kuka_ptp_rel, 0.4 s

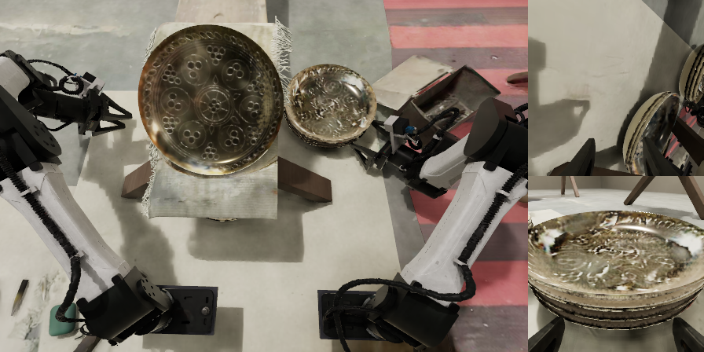R joints -30 157 66 52 -75 -38, 434 -262 43, 66 73 -17, 75 -67 0, 94. L joints 36 157 128 -77 41 24, 429 379 109, 22 -65 -72, 23 -69 69, 42. Camera 58 1 699, 36 2 -93, 2 -100 -1

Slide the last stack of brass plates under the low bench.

R: PTP_REL {A1 2.06, A2 -0.14, A3 -0.91, A4 2.52, A5 -0.44, A6 1.03}
L: GRIP(41.9)
